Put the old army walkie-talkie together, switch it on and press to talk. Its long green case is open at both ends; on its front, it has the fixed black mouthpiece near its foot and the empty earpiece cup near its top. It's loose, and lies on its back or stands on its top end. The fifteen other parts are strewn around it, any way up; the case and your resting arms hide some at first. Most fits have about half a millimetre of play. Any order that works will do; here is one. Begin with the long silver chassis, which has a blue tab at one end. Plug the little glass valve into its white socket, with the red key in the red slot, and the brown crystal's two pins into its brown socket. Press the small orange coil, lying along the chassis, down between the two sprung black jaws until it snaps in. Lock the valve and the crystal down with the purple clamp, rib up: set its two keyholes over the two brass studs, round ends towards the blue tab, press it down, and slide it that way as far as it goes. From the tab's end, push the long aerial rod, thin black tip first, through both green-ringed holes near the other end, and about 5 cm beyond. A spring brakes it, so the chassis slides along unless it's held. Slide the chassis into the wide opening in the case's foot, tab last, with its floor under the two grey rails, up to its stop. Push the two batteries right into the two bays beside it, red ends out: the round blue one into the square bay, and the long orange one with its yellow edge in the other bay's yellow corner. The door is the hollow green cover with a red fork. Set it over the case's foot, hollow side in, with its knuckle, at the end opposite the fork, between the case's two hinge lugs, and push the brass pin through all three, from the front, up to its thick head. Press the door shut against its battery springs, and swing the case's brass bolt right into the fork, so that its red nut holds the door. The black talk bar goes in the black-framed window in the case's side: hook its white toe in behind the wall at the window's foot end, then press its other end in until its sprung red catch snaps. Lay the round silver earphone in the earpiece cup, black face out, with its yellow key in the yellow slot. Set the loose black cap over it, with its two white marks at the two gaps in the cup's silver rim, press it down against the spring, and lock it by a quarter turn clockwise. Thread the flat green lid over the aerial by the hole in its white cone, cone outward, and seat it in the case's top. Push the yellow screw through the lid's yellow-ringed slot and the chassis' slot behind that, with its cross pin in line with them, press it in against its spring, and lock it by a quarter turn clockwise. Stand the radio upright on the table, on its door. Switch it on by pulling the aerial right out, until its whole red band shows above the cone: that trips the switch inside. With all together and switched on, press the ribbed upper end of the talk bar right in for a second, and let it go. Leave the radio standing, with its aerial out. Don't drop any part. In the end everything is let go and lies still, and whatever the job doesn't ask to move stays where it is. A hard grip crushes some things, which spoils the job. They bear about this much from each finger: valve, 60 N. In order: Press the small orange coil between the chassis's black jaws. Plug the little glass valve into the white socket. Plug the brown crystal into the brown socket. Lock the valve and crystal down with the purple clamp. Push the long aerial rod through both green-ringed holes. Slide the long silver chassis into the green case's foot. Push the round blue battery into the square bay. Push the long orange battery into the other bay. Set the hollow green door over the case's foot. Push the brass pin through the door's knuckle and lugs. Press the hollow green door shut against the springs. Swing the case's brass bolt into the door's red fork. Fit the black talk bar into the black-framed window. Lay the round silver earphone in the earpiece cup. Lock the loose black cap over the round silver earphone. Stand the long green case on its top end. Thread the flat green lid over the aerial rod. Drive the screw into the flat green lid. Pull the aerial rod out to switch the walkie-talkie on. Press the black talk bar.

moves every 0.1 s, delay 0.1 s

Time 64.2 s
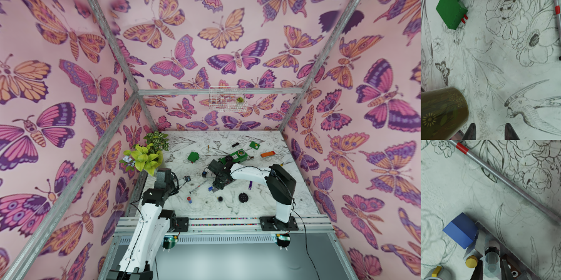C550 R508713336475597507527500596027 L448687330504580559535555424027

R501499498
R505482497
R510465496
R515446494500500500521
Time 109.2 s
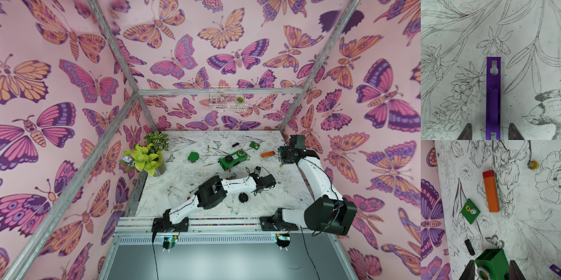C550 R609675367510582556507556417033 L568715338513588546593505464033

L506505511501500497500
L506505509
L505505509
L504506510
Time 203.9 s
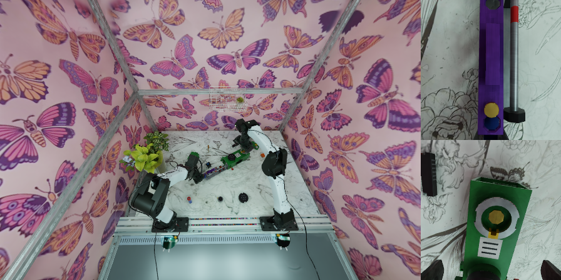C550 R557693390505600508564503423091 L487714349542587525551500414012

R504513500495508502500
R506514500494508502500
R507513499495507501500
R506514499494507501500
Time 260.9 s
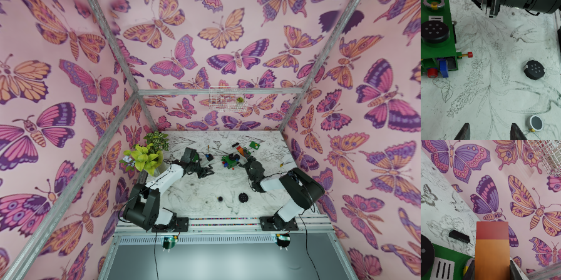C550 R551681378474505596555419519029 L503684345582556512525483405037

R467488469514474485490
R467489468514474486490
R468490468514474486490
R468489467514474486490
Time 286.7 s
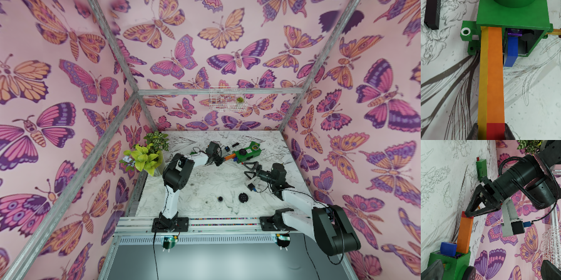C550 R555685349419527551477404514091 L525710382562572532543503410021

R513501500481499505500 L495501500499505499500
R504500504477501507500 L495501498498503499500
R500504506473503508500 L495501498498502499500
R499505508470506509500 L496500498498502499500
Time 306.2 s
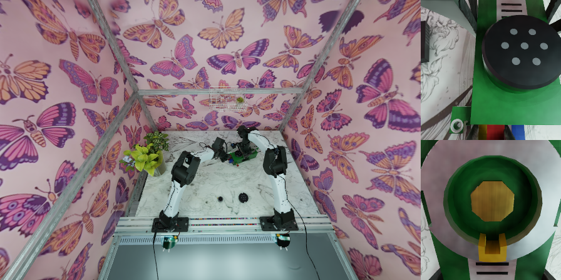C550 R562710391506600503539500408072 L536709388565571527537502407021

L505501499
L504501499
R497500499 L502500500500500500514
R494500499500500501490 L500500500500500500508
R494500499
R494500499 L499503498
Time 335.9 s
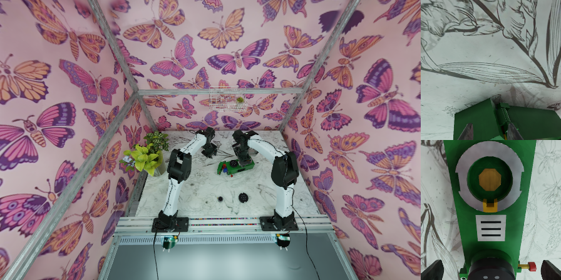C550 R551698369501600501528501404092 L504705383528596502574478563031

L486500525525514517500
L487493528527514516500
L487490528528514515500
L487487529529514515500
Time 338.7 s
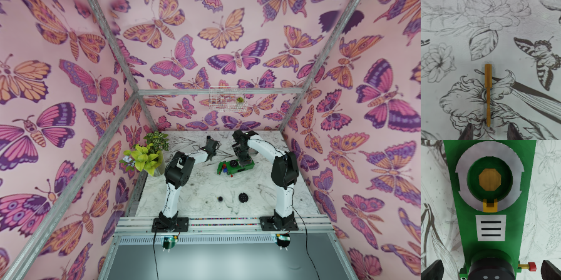C550 R551698369501600501528501404092 L495710404497571571600502502031

L500504499
L500504499
L500504499
L500504499
L500504499
L500503499
L500503499
L499510507
L499516513499499499500
L499517514
L501517514
L504513514
L506509516
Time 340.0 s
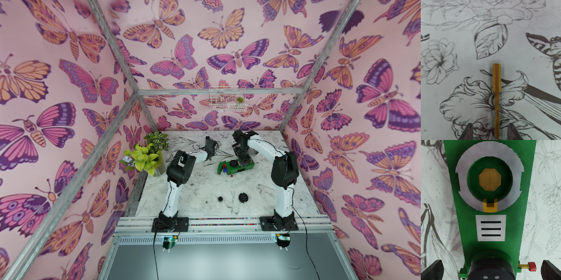C550 R551698369501600501528501404092 L494716407495572569600503504031

L506507514
L505507512
L505507511
L506508512
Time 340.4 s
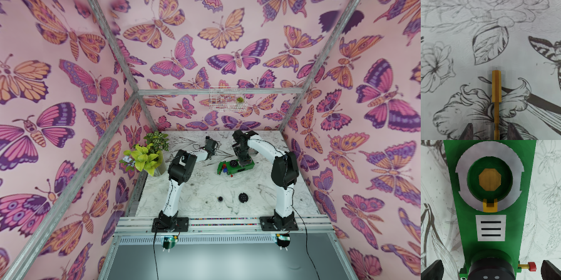C550 R551698369501600501528501404092 L494717409495572569600502505031

L505509512
L505508511
L505505509
L505503507
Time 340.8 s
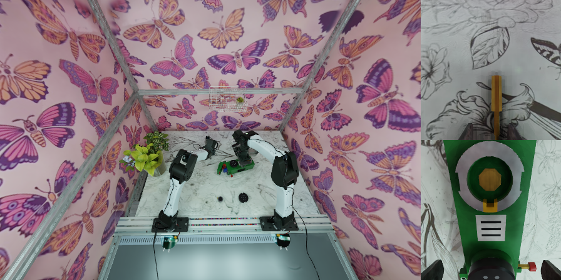C550 R551698369501600501528501404092 L494719411495572569600502505031

L506502506
L505502506
L505503505
L504502504
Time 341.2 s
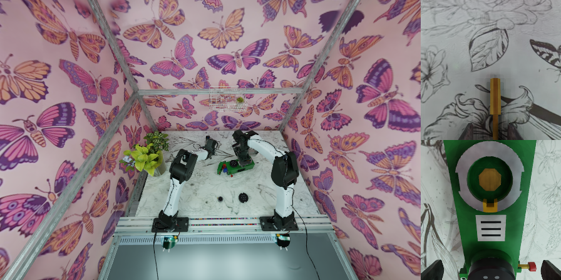C550 R551698369501600501528501404092 L494719412496572570600501504031

L503501502
L502500502
hold
hold
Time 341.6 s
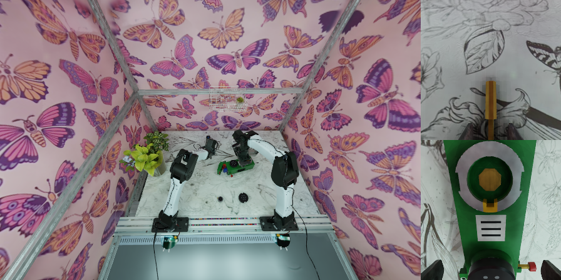C550 R551698369501600501528501404092 L495720413497571570600501503031

hold
hold
L501501499500500501469
L502501498500500501469
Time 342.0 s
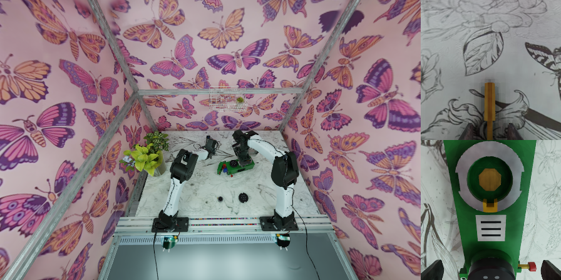C550 R551698369501600501528501404092 L495720413497571570600501503012

L502501498500500500488
L501500498
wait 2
L501500498
L501500499
R496493497503494503460 L502487492501503500497
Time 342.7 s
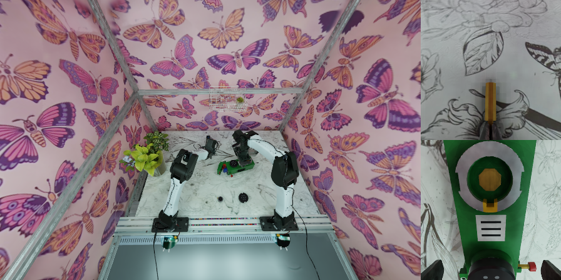C550 R551698369501600501528501404092 L495720413497571570600501503004

R492486495507488507460 L504474485503506499497
R492485494508488507460 L504472484503506499497
R490476496511487510473 L508462478505510497497
R488471499513486511482 L514454477508513495497
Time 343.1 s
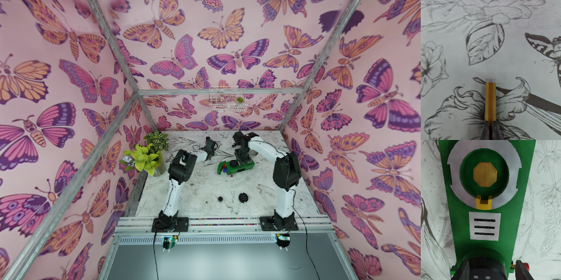C550 R550698366498600503535503406037 L494718409499572570600501500004

R489474498512485511500 L514452474509515495497
R489475497512485511500 L518449475511516494497
R488476497512484511500 L519449474512517493497
R488475497513484511500 L519452471511518493497
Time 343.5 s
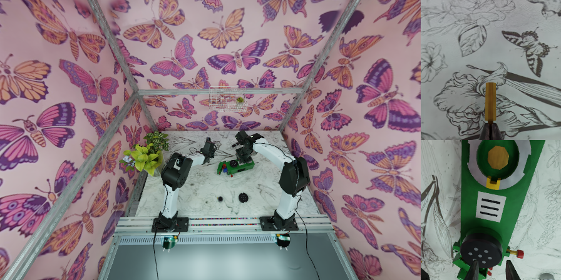C550 R549692364488599511547515413026 L497708399512568573599498486004

R488474498513484512500 L519452469512519493497
R488473498514484512500 L519451468512519493497
R489473498513484512500 L519453468512519494497
R489472498514483512500 L520456466513520493497
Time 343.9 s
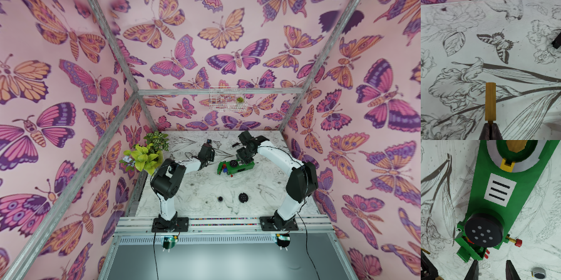C550 R547688362479596516555525421026 L499700390525562574596495472004

R489471498515483513500 L520461463513521493497
R489474498514484511500 L517468467512518494497
R489474499515484512500 L518472465512519493497
R489473499516483513500 L520474462513521492497
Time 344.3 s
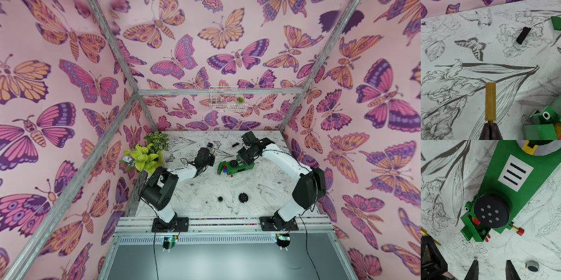C550 R544683360466592521564539434026 L503693378542554573589494454004

R491477500514485512500 L517478467512518493497
R491478500515484512500 L519480465513520492497
R489480500516483513500 L520481463515521491497
R490483500514485512500 L517483467513518492497
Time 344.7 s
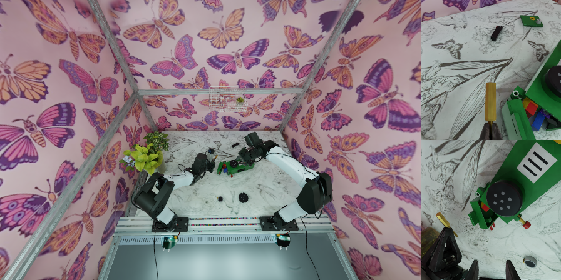C550 R542681358455587522569549447026 L506694367556548568579494439004

R489484500515484513500 L518482465514519492497
R488485501517483514500 L519480464516521490497
R490486501516485513500 L516481467514518491497
R489487501517484514500 L517482463515520491497
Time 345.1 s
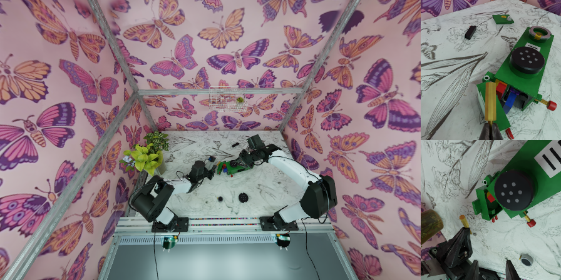C550 R540682355445581521571558459026 L509697356568541560568495427004

R488486502518484514500 L519479464515520490497
R489486501517485513500 L517481465515519491497
R488486501519483515500 L513480477512513492497
R487487500521481517500 L509481488509508494497
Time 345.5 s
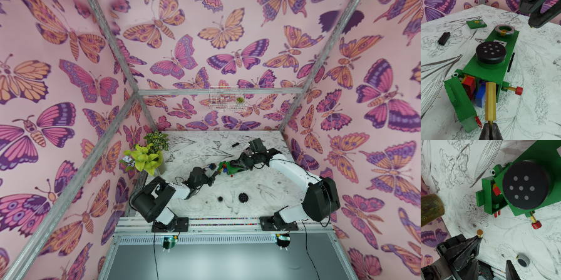C550 R538684354436574519569567473026 L513696347579532552556498417004

R487489498522479518500 L506484493507505495497
R485488497523477518500 L504489494505504497497
R485485498524478518500 L503491494504504498497
R486484499522479517500 L503493493503504498497
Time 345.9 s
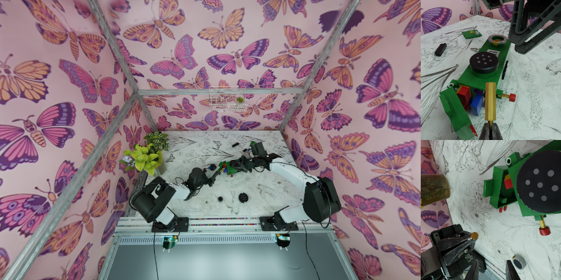C550 R536687351424563515563577494026 L514693347581528552554500416004

R488486499520482516500 L502494494502503498497
R489487500518483515500 L502494496502502498497
R491492498516484514500 L501494499
R492493498515485513500 L500495500
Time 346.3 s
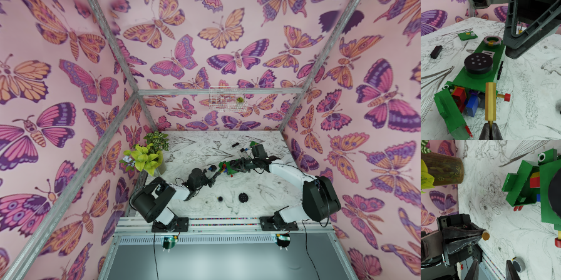C550 R533687350416553509554583512026 L514693346582527550552501414004

R493493498514487512500 L500497500
R495491500512490510500
R496489502510493508500
R498489503508496506500
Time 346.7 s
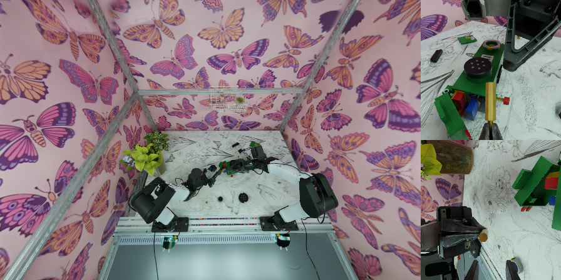C550 R531687349412548505548585521026 L514692345583526550552501414004

R498490503507497505500
R499491503506497505500
R499491502506497505500
R499492502505498504500
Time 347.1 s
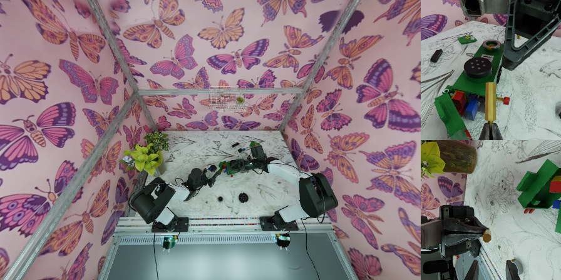C550 R531686350411546505545586525026 L514692345583526550552501414004

R499495501503499503500
R500497500
hold
hold
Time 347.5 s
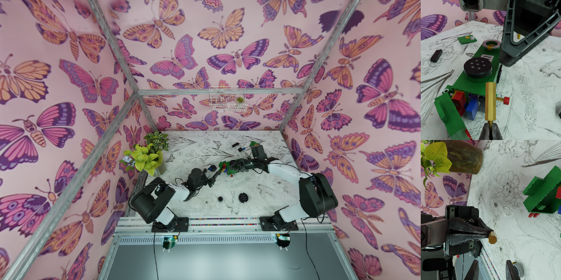C550 R531685350410543505543586527026 L514692345583526550552501414004

hold
hold
R491503499
R484506499
R485506500
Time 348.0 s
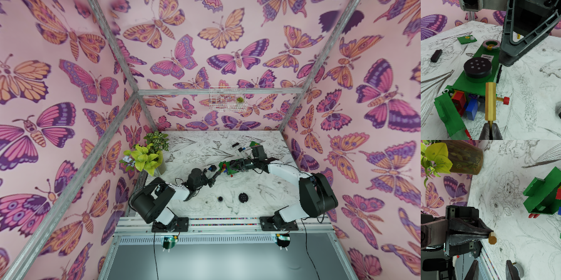C550 R530685350409542505542586528026 L514692345583526550552501414004

R483509501500501499500
R485511504500502498500
R485514505499503497500
R488512505499503497500
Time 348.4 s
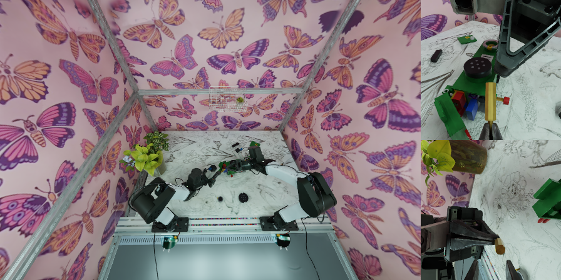C550 R525686349409541505541586530026 L514692345583526550552501414004

R490511505499503497500
R490511504499503498500
R489511503498502498500
R489512503498502498500
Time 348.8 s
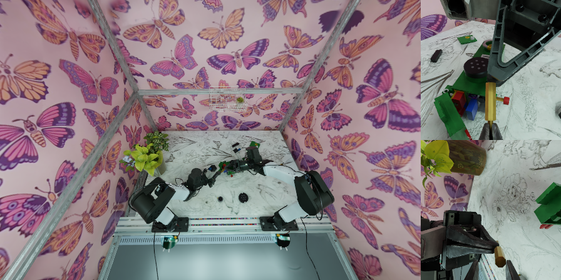C550 R523688350409541505541586530026 L514692345583526550552501414004

R490511504498502497500
R492509504499503498500
R494507504499503498500
R496506504499502498500
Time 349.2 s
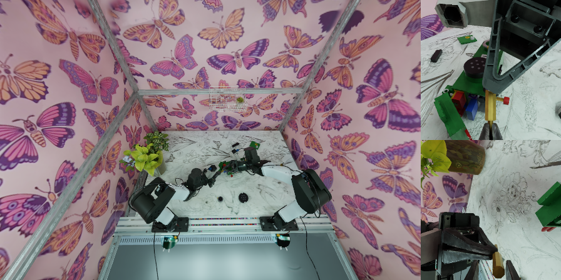C550 R521689350409542505541586530026 L514692345583526550552501414004

R497507503499502498500
R497507502498502497500
R497507502499502497500
R497506501498502498500
